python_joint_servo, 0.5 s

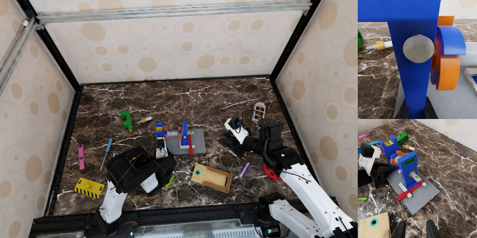R joints 13 51 38 -24 -30 -21, 255 -158 199, 56 65 -51, 76 -65 0, 23. L joints -53 119 27 68 -50 -20, 322 94 30, 97 0 -26, 0 -100 0, 16. Camera -113 46 927, 54 -4 -84, -7 -100 0
right.servo_j([0.235, 0.884, 0.667, -0.424, -0.524, -0.366])
right.gripper.move(0.023)
left.servo_j([-0.928, 2.082, 0.464, 1.186, -0.875, -0.346])
left.gripper.move(0.016)

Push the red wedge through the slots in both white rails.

right.gripper.move(0.024)
left.servo_j([-0.969, 2.048, 0.431, 1.161, -0.913, -0.377])
left.gripper.move(0.034)
